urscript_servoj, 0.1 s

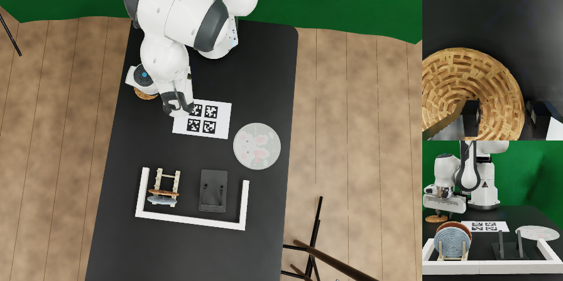R joints -13 27 -12 -162 58 182 -21, 180 -206 20, -21 -4 -98, 29 95 -10, 35. Camera 582 24 1242, -17 -1 -99, -5 100 0
servoj([-0.2200, 0.4704, -0.2171, -2.8302, 1.0088, 3.1744, -0.3642])
rq_move(144)

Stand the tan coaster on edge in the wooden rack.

servoj([-0.2425, 0.4732, -0.2829, -2.8088, 0.9613, 3.1328, -0.4078])
